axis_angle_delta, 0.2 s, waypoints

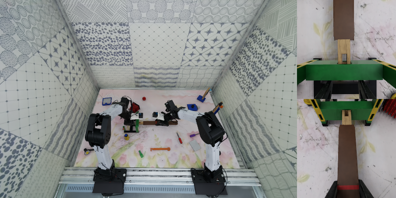R 352 2 44, -1 69 -72, 100 2 0, 30. L 348 181 50, 1 -42 -91, -100 -1 0, 42. Camera -95 65 906, 62 1 -78, 1 -100 0

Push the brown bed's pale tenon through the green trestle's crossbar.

right position: -0.6 0.2 0.0; rotation: -0.49 0.27 -0.83 1.8; gripper: 0.0
left position: 0.0 0.0 0.0; rotation: -0.17 -0.99 0.01 0.1; gripper: 4.2
